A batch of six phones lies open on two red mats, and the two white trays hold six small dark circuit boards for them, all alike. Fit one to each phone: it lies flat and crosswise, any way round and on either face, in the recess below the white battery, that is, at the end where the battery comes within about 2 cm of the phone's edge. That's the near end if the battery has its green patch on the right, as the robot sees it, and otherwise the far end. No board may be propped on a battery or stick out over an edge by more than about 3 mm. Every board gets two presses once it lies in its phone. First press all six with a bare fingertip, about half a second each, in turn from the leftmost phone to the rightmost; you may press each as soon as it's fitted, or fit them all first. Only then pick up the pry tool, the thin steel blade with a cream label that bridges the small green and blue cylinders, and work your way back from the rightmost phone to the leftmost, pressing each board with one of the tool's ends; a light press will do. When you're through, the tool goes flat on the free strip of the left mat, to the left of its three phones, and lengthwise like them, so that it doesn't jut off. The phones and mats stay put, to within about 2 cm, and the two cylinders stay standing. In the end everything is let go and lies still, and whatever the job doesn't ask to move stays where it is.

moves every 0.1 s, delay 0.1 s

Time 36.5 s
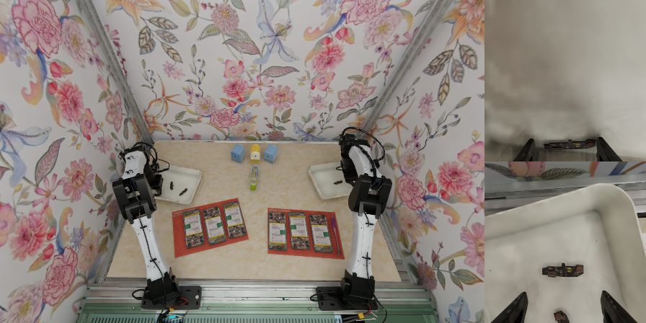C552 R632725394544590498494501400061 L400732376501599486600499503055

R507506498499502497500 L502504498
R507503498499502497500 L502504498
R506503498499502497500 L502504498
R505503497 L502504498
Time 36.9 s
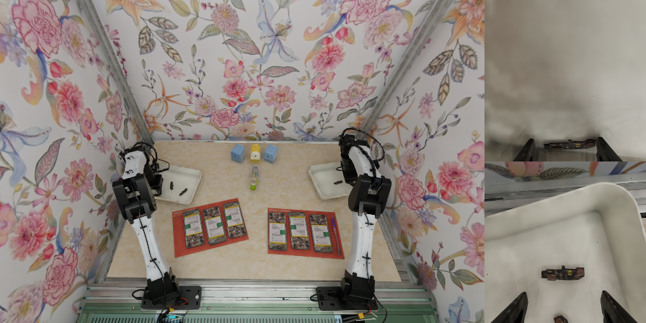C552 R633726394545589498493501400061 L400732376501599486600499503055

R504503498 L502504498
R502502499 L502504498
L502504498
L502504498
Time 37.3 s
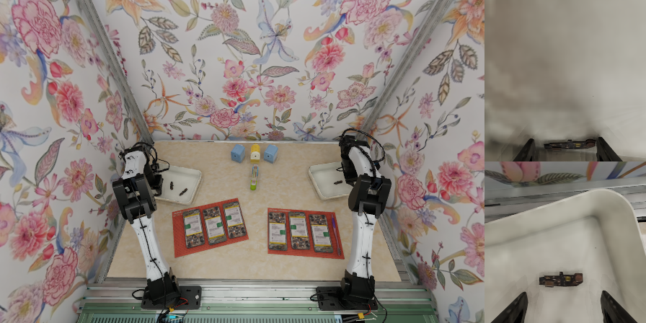C552 R634726393546589496492500400061 L400732376501599486600499503055

L502504498
L502504498
L502504498
R503506502500499498500 L502504498499500499486
R507511503499499496500 L502504498499500499486
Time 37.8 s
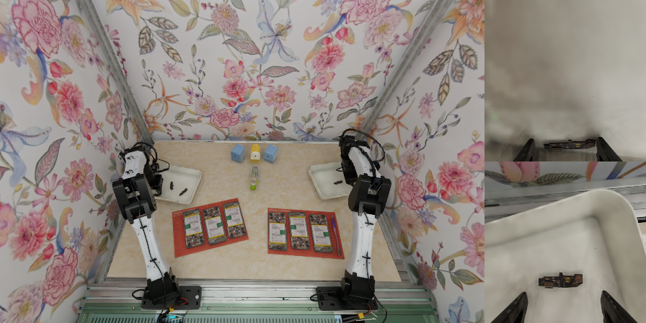C552 R634726393547588496492500400061 L400732376501599486600499503052

R507516503499498496500 L502504498499500499493
R506519501498498497500 L502504499
R503513500 L502504499
R503506501 L502504499
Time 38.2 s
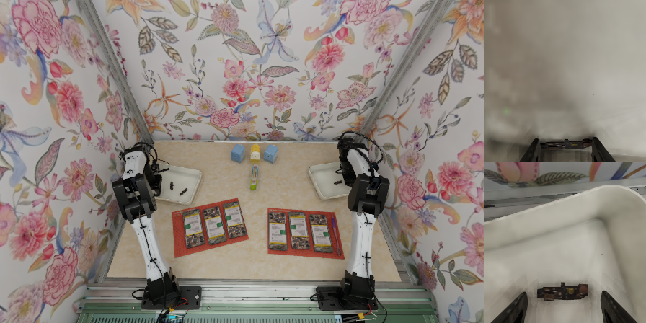C552 R636731394549587496491500400061 L400732376501599486600499503046

R502502500 L502504499499500499506
R501501499 L502504499
R501501498 L502502501
R501501498 L501499503
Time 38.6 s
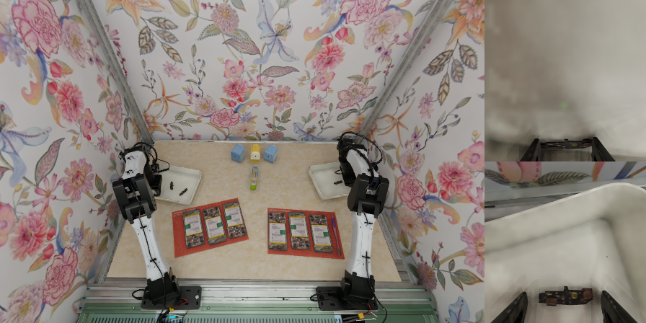C552 R636731395550586496492501400061 L400732376501599486600499504046

R500501498 L501499506
R500501498 L502498509
R499501498 L502498509
R499501498 L502498512
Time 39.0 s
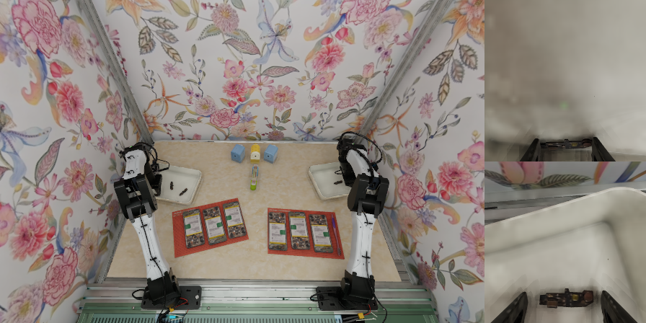C552 R637731395551586497493500400061 L400732376502598482600499504046

R499501498 L502498515504501500500
R499501499 L503498517505501500500
R499501499 L503498518505501501500
R498501499 L502498520506501500500
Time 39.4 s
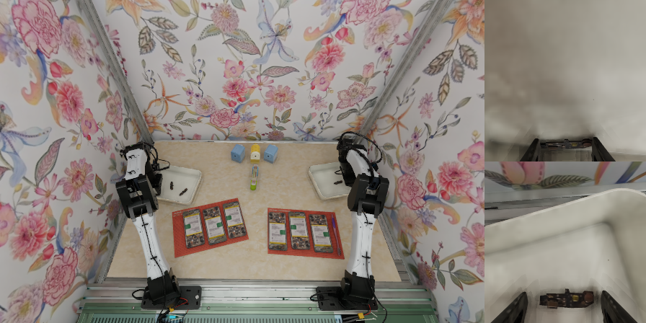C552 R637731395551586497493500400061 L400732377502598480600499504046

R498501498 L502498518506501500500
R499501499 L501498516506501500500
R498501499 L501498514506501500500
R498501499 L501498514506501500500
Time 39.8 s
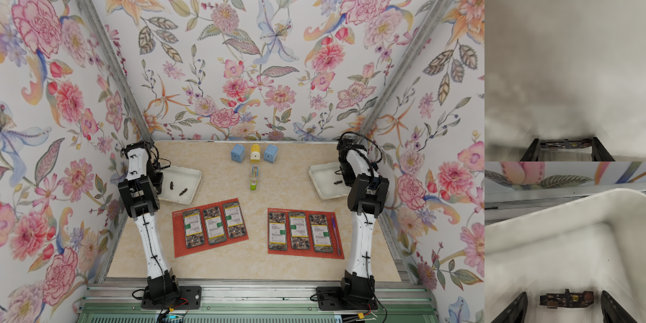C552 R637731395551586497493500400061 L400732378502598479600499504046

R498501499 L501498514507501500500
R499501498 L501498514507501500500
R499501499 L501498513507501500500
R498501498 L501498512506501500500
R498501499500501501479 L501498512506501500514
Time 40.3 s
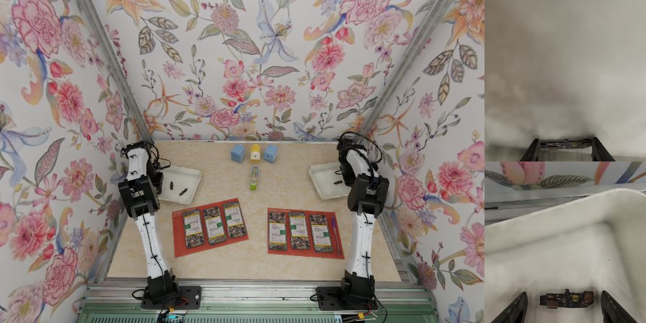C552 R637731395551586497493500400061 L400732378502598479600499504046

R498501499500501501479 L501498512506501500512
R498501497499501501488 L499498512506500501507
R498501497499501501494 L495498511506500501500
R498501497499501501495 L496498511506500501500
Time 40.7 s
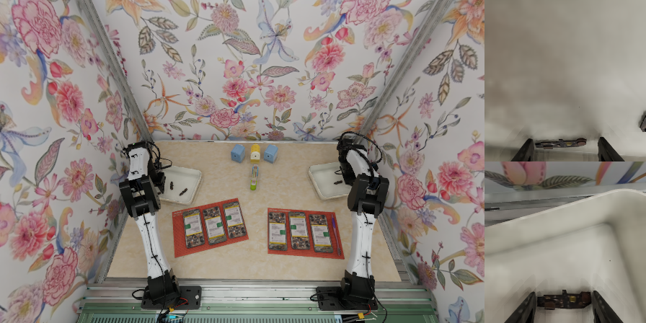C552 R637731395552586497493501400046 L402732378503598479600498503058

R498501497499501501495 L496498511506500501500
R495489495499499501504 L495494508507500501500
R492477493 L495489505509500501500
R488464491499492501500 L494488502512500501500
R486450492501485501500 L493486500514500501500
R488445499504483500500 L494485501514500500500
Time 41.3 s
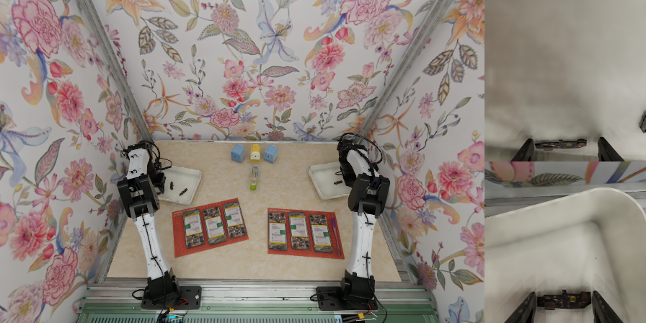C552 R636731390550586493495495400046 L402732378501599484600499503058

R484438506508480499500 L494486500512500500500
R479440508510477499500 L493487499510500501500
R478452506508479499500 L493487498508500501500
R472460504509478499500 L493490498506500501500
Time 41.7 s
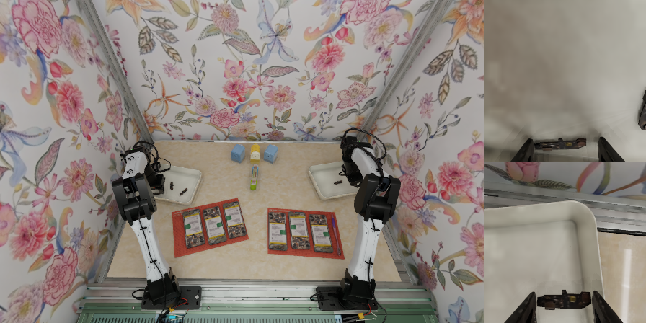C552 R631718385548588499512492401046 L402732378502600493600498503058

R468467502510478499500 L493493497504500501500
R469473501509480499500 L493494497503500501500
R467473504511479499500 L493496497
R465475504513478499500 L493498497
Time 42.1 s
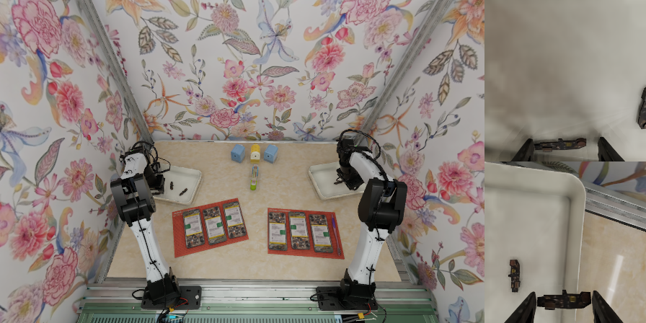C552 R622714378546589506531490405046 L402732378503600496600498503058

R469478503512480499500 L494499496
R466477503512479499500 L494500495
R464476505513478500500 L494501495
R467478504512481500500 L494502495
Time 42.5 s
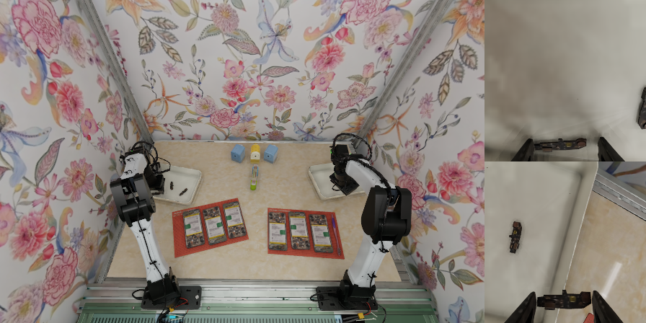C552 R613713372543589515548491413046 L402732378502600497600498503058

R465478503512480501500 L494502495
R463479502513479501500 L494502495
R466480501512481501500 L494501495
R463479501512480501500 L494501495
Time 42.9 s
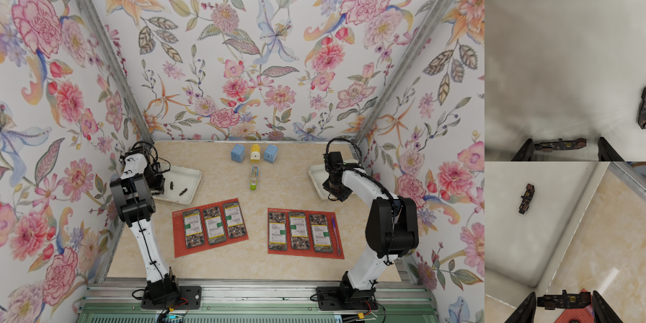C552 R603713365538589523564492423046 L402732378502600497600498503058

R461479502512479501500 L494501495
R465481502511481501500 L494501495
R463481500511480502500 L494502495
R461481499511479503500 L494501495
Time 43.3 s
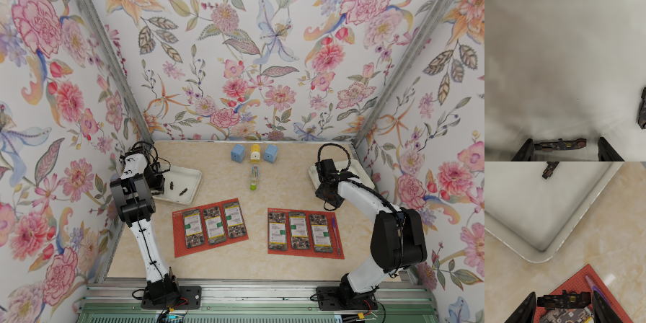C552 R593712359533590530577493437046 L402732378502600497600498503058

R464482499511481503500 L494501495
R461481498511480503500 L494501495
R459482497511479503500 L494502495
R462483498510481503500 L494502495
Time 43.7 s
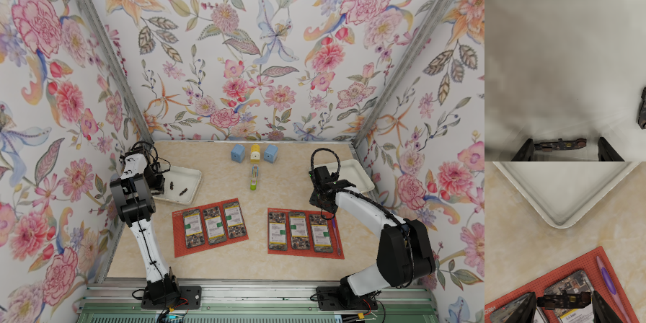C552 R583712352526590536588494452046 L402732378502600497600498503058

R460482497510480504500 L494501495
R458482496510480504500 L494501495
R461484496510482504500 L494501495
R462490497510482505500 L494501495
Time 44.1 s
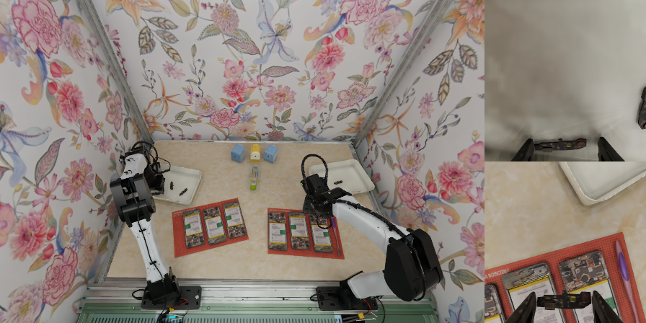C552 R573712346518590540595494470046 L402732378502600497600498503058

R467495499509483505500 L494501495
R468497501509484505500 L494501495
R470493505510486506500 L494502495
R475493510511489507500 L494501495
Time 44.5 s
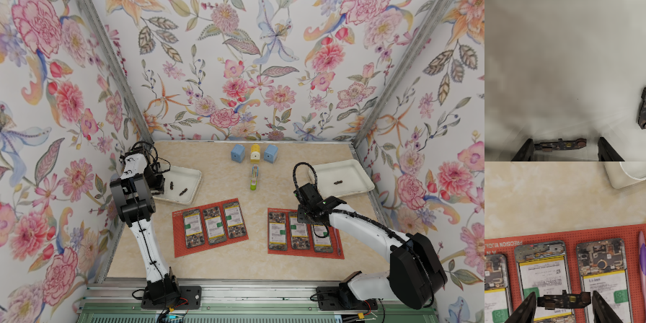C552 R566715340512591541599494485046 L402732378502600497600498503058

R479493513511491507500 L494502495
R482494515511492506500 L494502495
R482492516510493506500 L494502495
R482492516510493506500 L494501495
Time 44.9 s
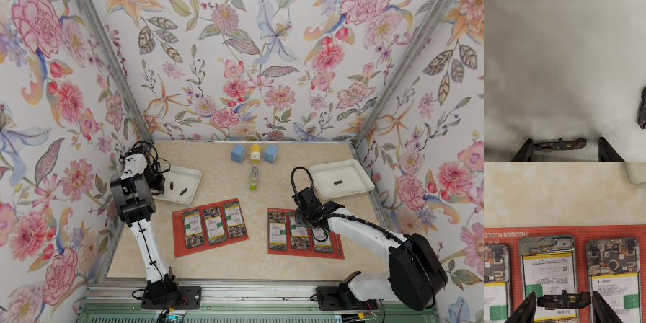C552 R565719339508590542600495492046 L402732378502600497600498503058

R482493515510493506500 L494501495
R483495514509493506500 L494501495
R483494514509494506500 L494501495
R483490515509495506500 L494502495
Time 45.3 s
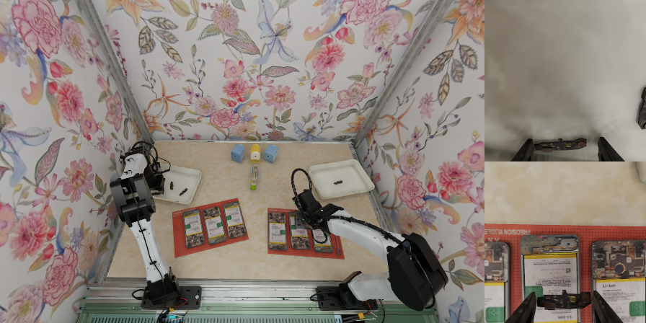C552 R564721338506590543600495496046 L402732378502600497600498503058

R484488515509496506500 L494501495
R485487515509497505500 L494501495
R486488514508497505500 L494501495
R486488514508497505500 L494502495
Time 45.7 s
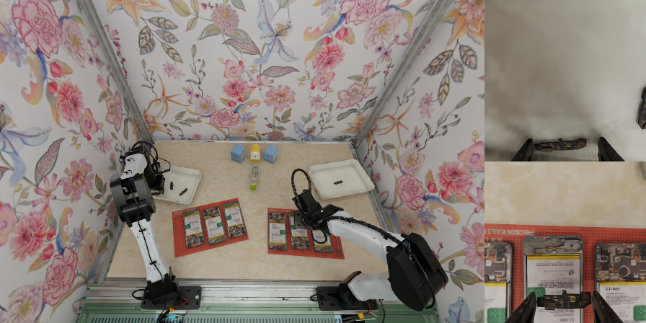C552 R564721339505590543600496497046 L402732378502600497600498503058

R486488514508497505500 L494502495
R488488513508498504500 L494501495
R491490510506498504500 L494501495
R494491508505499503500 L494501495
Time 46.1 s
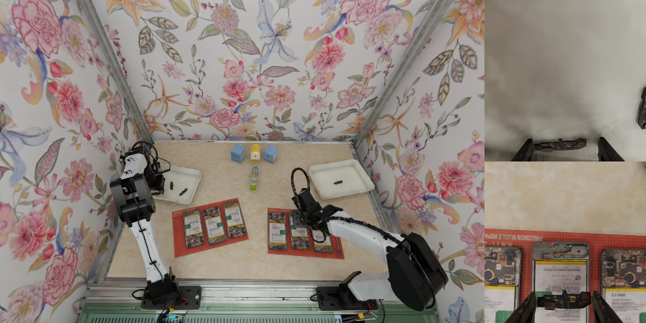C552 R561720341502588547600499499046 L402732378502600497600498503058

R497493505503500502500 L494501495
R499495503 L494502495
R500497501 L494501495
R500498501 L494501495
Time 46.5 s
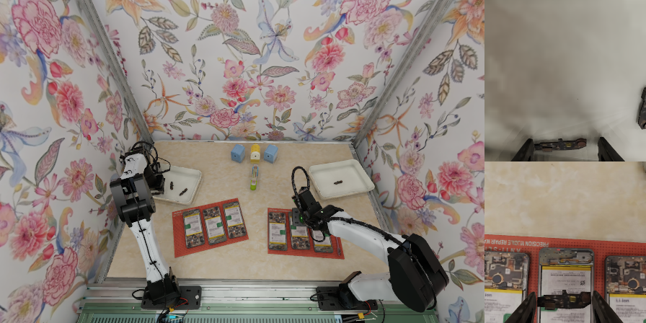C552 R560719342500587549600501499046 L402732378502600497600498503058

R500498501 L494502495
L494501495
L494501495
L494501495
L494502495
L494502495
L494501495
L494502495
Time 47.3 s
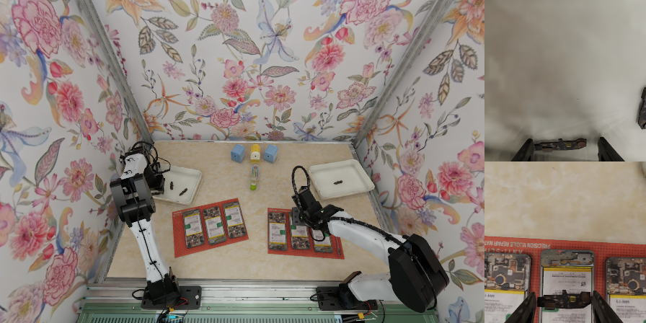C552 R560718343499587550600501499046 L402732378502600497600498503058

L494502495
R502507506 L495495498
R502514514500502499500 L497488500
R502519520500503500500 L496484500
R501521522 L495482501
R500516520501502500500 L496480498
R498513517 L495482497
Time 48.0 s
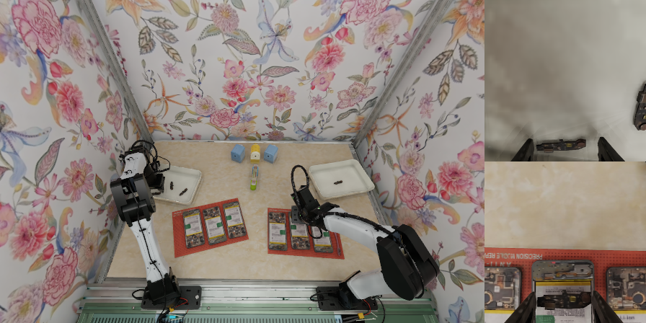C552 R561723346502587548600500496046 L402731380503600498600498503058

R497512514 L495485495
R499513510 L495487495
R500514508501501500500 L495488495
R500511506 L495488496
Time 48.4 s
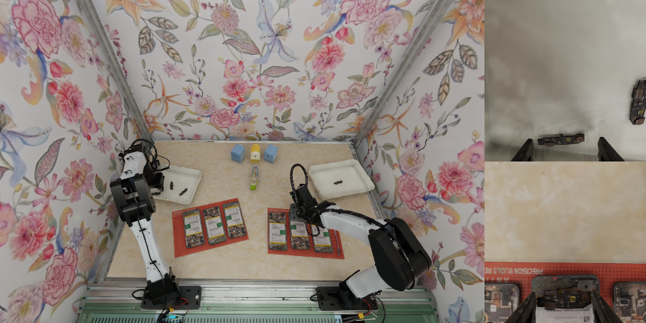C552 R561725350502587550600501495046 L402730379503600498600497503058

R501513503 L495488496
R502515501 L495489497
R503516501 L495491498
R504516499 L497492499
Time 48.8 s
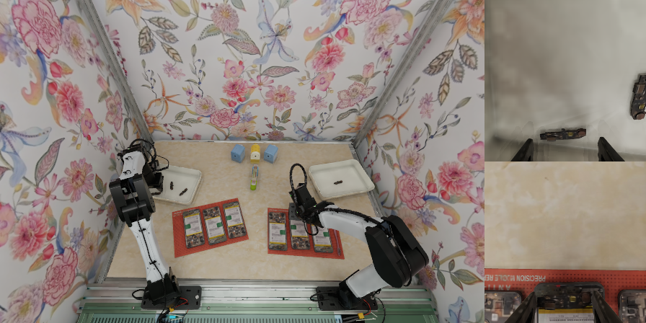C552 R560726352501586551600502495046 L401729379503600497600497503058

R505515497 L498493501
R505514496497500498500 L499493501
R505514495497500498500 L499494502
R505513495497500498500 L499494502
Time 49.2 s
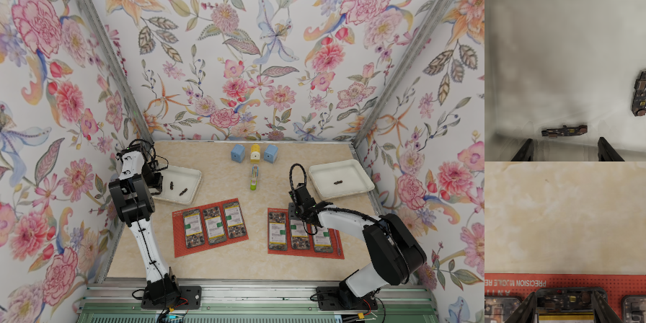C552 R560728352501586551600502494046 L401729378503600496600497503058

R503507496 L499494502
R501502499 L500494502
L500495502
L500495501
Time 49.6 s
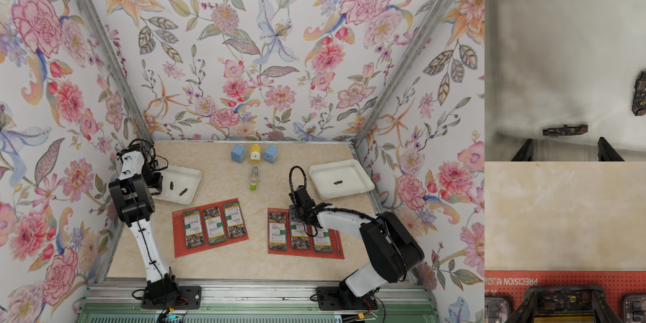C552 R561730351502587550600501494046 L401728378503600497600497503058

L500497501
hold
hold
hold
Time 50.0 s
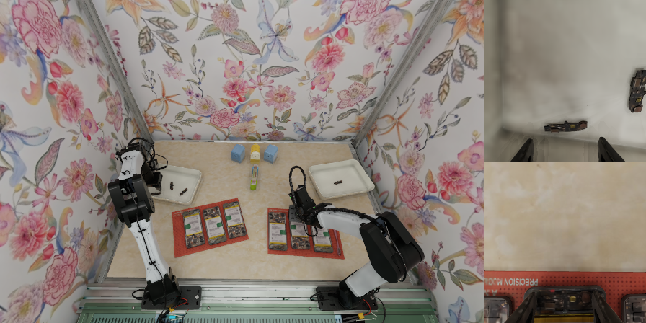C552 R561730351502587550600501495046 L400727379502600498600498503058

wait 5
R500500500500500500514 L500504498
R500500500500500500511 L500507497
R500500500500500500506 L501510496
L501512495
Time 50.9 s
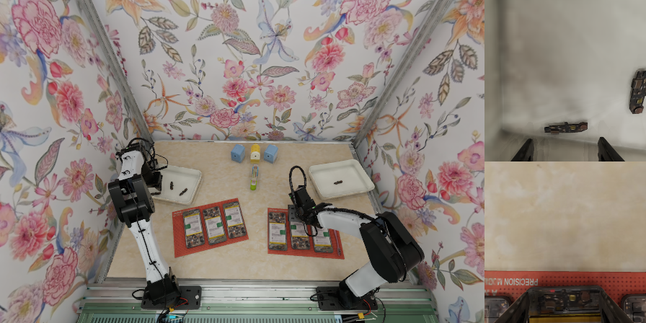C552 R561730351502587550600501495057 L400728378502600498600498503058

L501512496
L500510498
L500508499
L500507499
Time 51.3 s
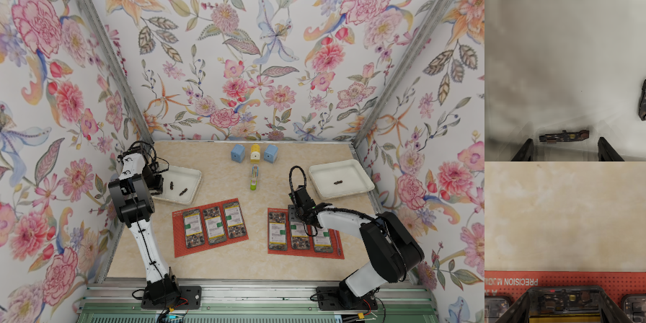C552 R561730351502587550600501495056 L401731377503600497600497503058

R500489500500499500506 L500506499
R500477500499499500506 L500506498
R506464504498497500500 L500504498
R510452511498496501500 L500504498
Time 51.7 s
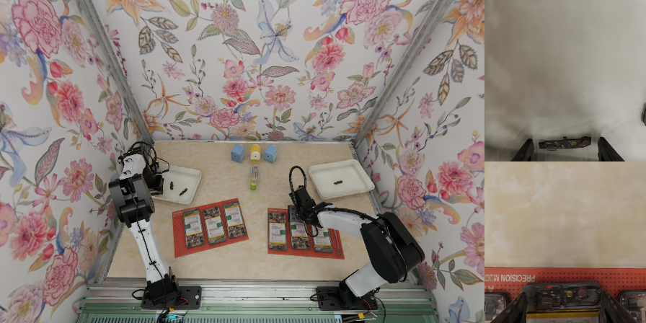C552 R562729350503588548600499495061 L401732378502600498600498503058

R512453512498495501500 L500504497
R520469512495493500500 L500504497
R526484512493491499500 L501504497
R532492515493491499500 L500503497
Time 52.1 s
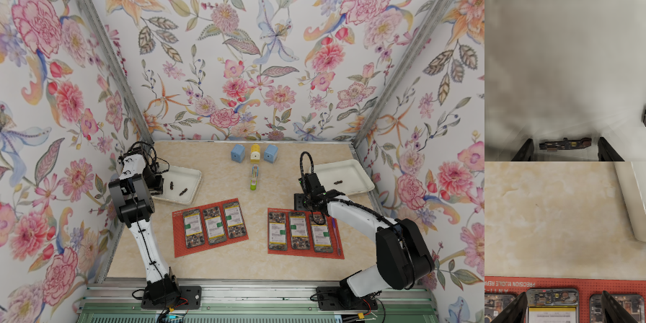C552 R567716357501588548600501497061 L401732378502600498600498503058

R531496518493490499500 L501503497
R528499520493489500500 L501503497
R528499522494488500500 L500503497
R528498523495488500500 L501503497
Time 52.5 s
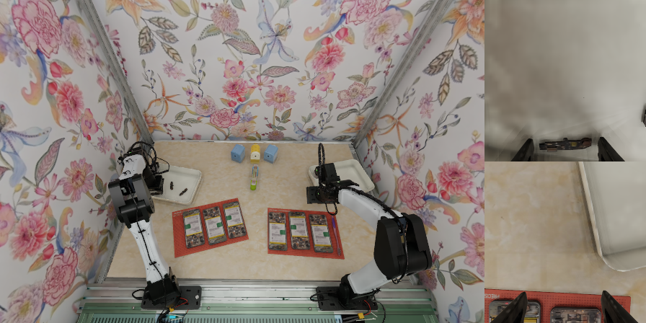C552 R581716363501591542600499500061 L401732378502600499600498503058

R528497523495488501500 L501503497
R527497523495488501500 L500503497
R528498523494489501500 L501503497
R527499522494489501500 L501503497
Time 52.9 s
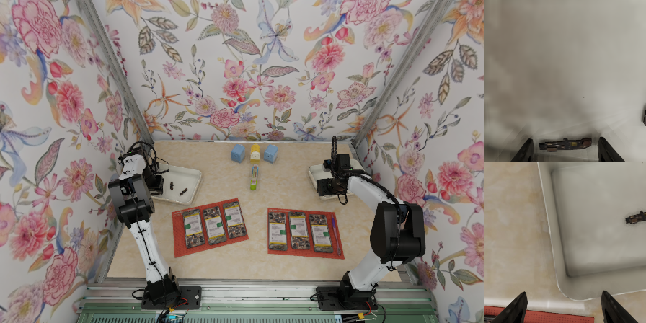C552 R593715372499592539600498507061 L401732378502600499600498503058

R527499521494489501500 L501503497
R528500520494489501500 L500503497
R528500520493490502500 L500503497
R528500519493490502500 L501503497
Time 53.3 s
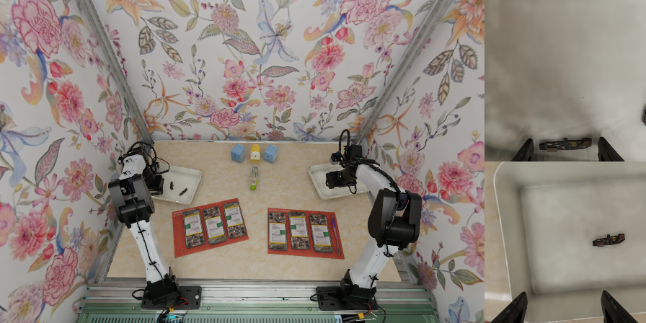C552 R605715381497594535599498513061 L401732378502600499600498503058

R525506517493490502500 L501503497
R520512512493491502500 L501503497
R514515508493491503500 L500502497
R509514505493492503500 L500503497
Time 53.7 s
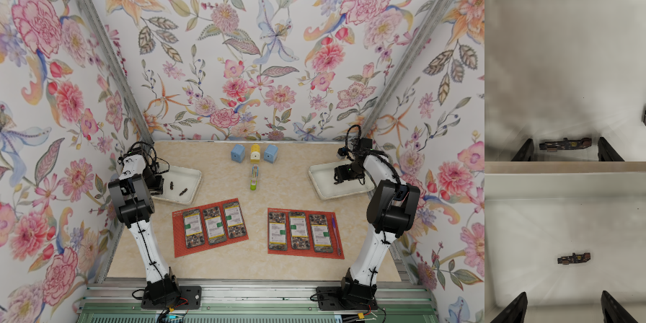C552 R617717388496595531598497519061 L401732378502600499600498503058

R504508503495494503500 L501502497
R499508501497495503500 L501502497
R496509499497496503500 L500502497
R495512499497497503500 L501502497
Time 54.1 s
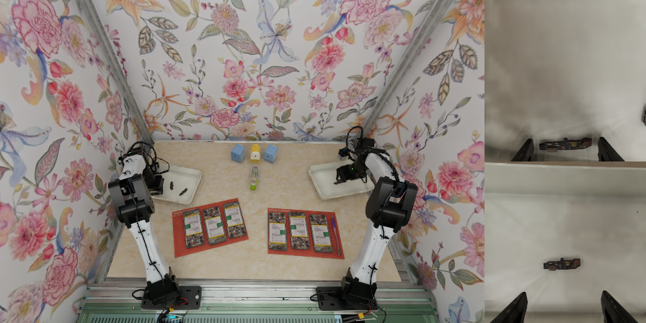C552 R620720390495596527597498524061 L401732378502600499600498503058

R496514500497498503500 L500502497
R496513500498498503500 L500502498
R497511501499498503500 L500502498
R497511502499498503500 L501502498
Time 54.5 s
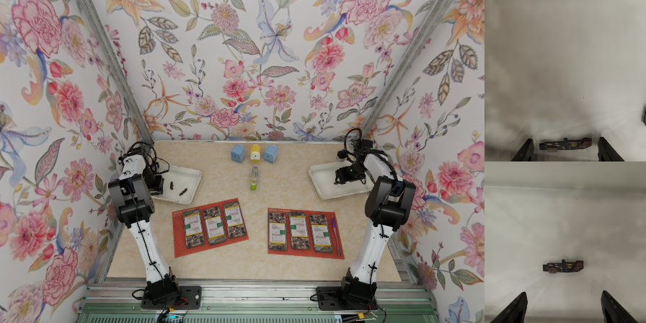C552 R620723389494597525597499525061 L401732378502600499600498503058

R497511502499499503500 L501502497
R496510501499499503500 L501502498
R496507501500499503500 L500502498
R496504501500499503500 L500502498
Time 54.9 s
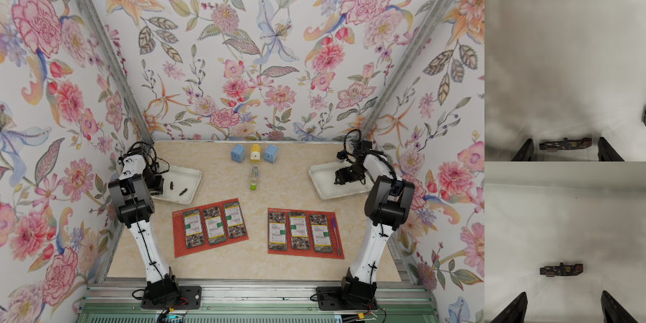C552 R620725390494597524597499526061 L401732378502600499600498503058

R495504500500499503500 L501502498
R495505499499499503500 L501502498
R496505499499499503500 L501502498
R497505499 L500502498
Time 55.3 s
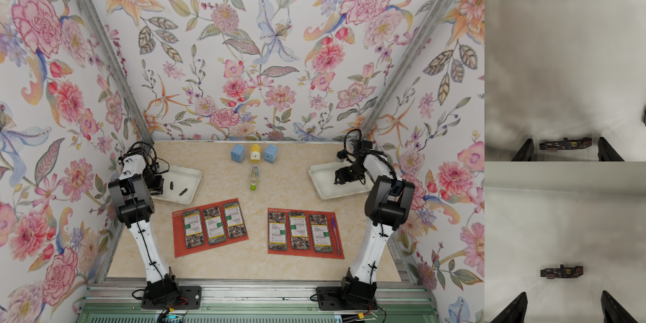C552 R620725390493597525596500526061 L401732378502600499600498503058

R498504499 L501502498
R499502499 L501502498
L501502498
L501502498
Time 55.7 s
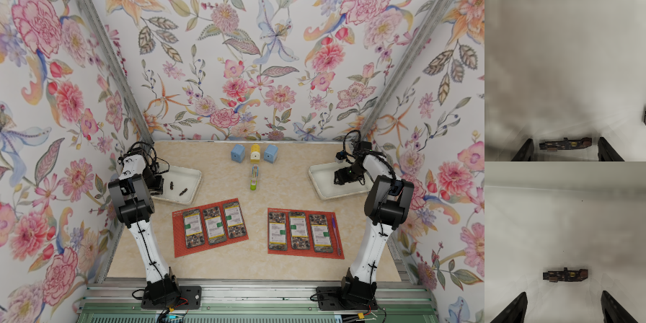C552 R619726390491597525596502527061 L401732378502600499600498503058

L501502498
R498505503 L501502498499500500483
R496511507 L501502498499500500483
R496516507 L502502499500500500491
R497516508 L503502500500500500495
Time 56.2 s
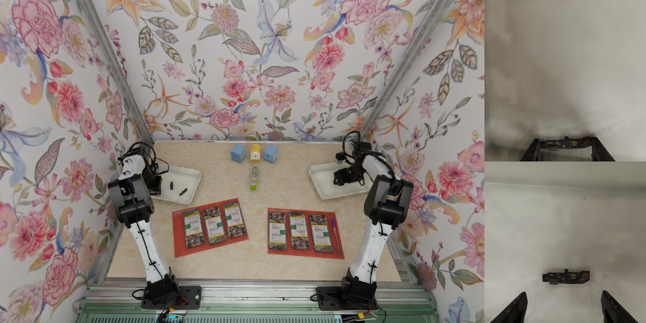C552 R619729390491597523596503527061 L400732377501600499600499503046

R498507509 L503502500500500500495
R498501508503501499500 L503502500500500500495
R498501506 L503502500500500500505
R497501504 L503502500
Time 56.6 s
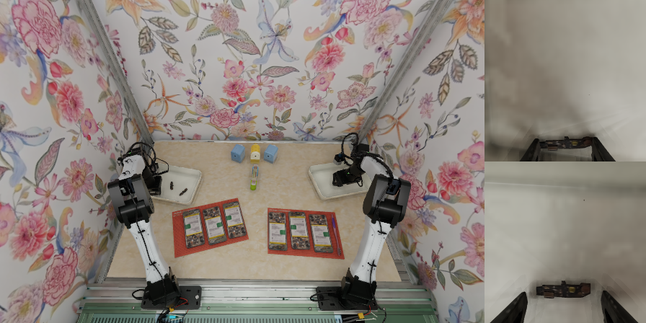C552 R619731391491597523596503527061 L400732377501600499600499503046

R497501503 L503490502
R497501503 L502477503
R497502502 L503463505
R497502501 L500451513503499501500
